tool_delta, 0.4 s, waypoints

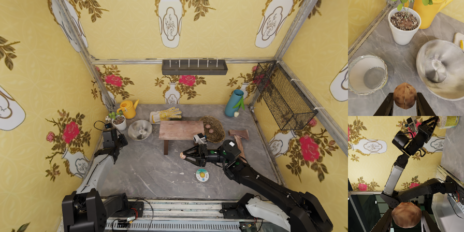R 41 615 273, -100 -1 2, -1 100 -6, 36. L -341 749 443, -19 67 72, 91 -15 38, 28. Camera 890, -2 77 63, 100 2 0

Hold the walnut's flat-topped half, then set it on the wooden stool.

R500500500500500500491 L522430539543499481490
